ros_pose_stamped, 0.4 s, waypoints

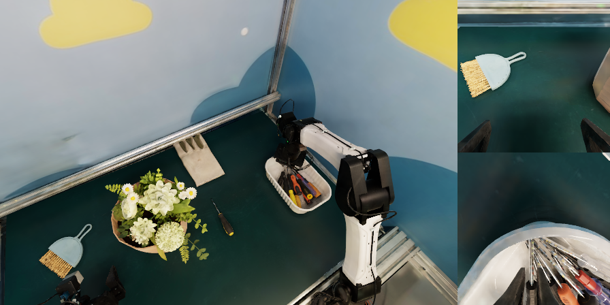R 430 -425 43, 6 -11 -99, -82 -57 1, 15. L 381 295 74, 90 -6 -43, -5 -100 3, 92. Camera 155 2 762, 50 -29 -82, -50 -87 1
right_pose: {position: {x: 0.4298, y: -0.4247, z: 0.0432}, orientation: {x: 0.884, y: -0.464, z: 0.050, w: 0.033}}
right_gripper: {position: 0.0149}
left_pose: {position: {x: 0.3812, y: 0.2945, z: 0.0744}, orientation: {x: 0.846, y: -0.015, z: 0.533, w: 0.025}}
left_gripper: {position: 0.0922}

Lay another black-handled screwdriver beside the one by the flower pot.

right_pose: {position: {x: 0.4290, y: -0.4273, z: 0.0314}, orientation: {x: 0.884, y: -0.464, z: 0.055, w: 0.031}}
right_gripper: {position: 0.0141}
left_pose: {position: {x: 0.3813, y: 0.2945, z: 0.0745}, orientation: {x: 0.846, y: -0.015, z: 0.533, w: 0.025}}
